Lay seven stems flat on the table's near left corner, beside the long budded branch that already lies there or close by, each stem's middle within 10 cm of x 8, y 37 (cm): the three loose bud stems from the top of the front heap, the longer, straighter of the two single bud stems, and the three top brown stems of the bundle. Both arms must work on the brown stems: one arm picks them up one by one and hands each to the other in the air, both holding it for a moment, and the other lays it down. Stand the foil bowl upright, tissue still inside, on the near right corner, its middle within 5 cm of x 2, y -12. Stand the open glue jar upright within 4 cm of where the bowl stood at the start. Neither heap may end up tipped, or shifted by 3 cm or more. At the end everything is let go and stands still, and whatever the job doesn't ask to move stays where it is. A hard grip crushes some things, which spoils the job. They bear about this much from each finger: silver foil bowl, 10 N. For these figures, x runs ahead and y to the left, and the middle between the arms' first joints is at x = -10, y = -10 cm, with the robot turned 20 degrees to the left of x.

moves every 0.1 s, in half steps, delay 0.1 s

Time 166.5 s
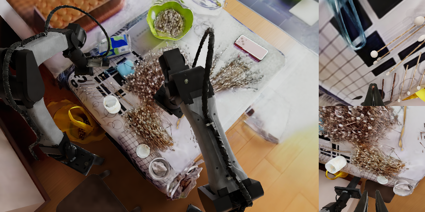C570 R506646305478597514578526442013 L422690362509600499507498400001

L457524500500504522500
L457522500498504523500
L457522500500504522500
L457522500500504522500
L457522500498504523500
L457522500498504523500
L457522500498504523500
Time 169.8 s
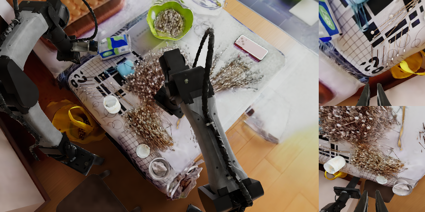C570 R506647305479597513578525442013 L417663361507600498507497400013

L466486490501504518500
L467486496503504518500
L467486498505504517500
L467486498505504517500
L467486498505504517500
L467486500505504517500
L467486500505504517500
L467486498505504517500
L467486500505504517500
L467486500505504517500
L467486500505504517500
L467486500505504517500
L467486500505504517500
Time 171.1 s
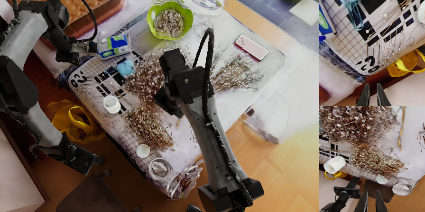C570 R506647305479597513578525442013 L417663360506600496506495400013

L469486499505504515500
L476486500504504513500
L484492501504502509500
L490496502503502508500
L492498501
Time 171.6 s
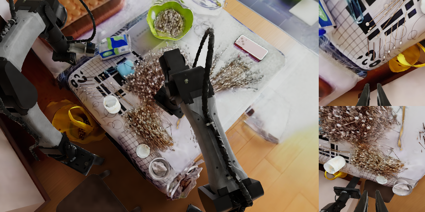C570 R506647305479597513578525442013 L414661359501600497505497400013

L494498501
L494498501
L494500501
L496500501
hold
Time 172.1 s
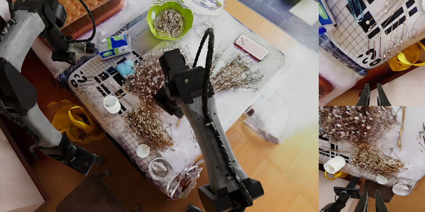C570 R506647305479597513578525442013 L414661359500600498505498400013

hold
hold
hold
hold
hold
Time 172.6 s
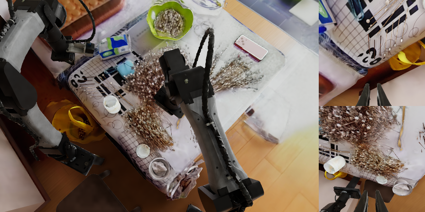C570 R506647305479597513578525442013 L413660359499600498505498400013

L500504500
hold
hold
hold
hold
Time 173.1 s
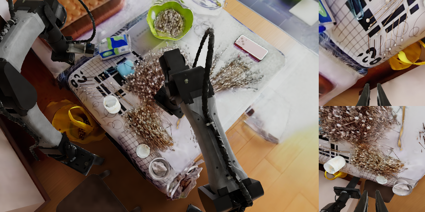C570 R506647305479597513578525442013 L413661359499600498505498400013

hold
hold
hold
hold
hold
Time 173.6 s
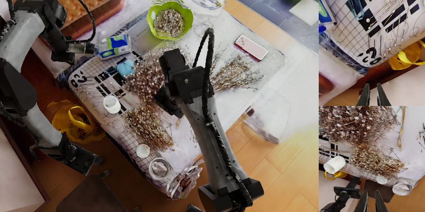C570 R506647305479597513578525442013 L413661359499600498505498400013

done
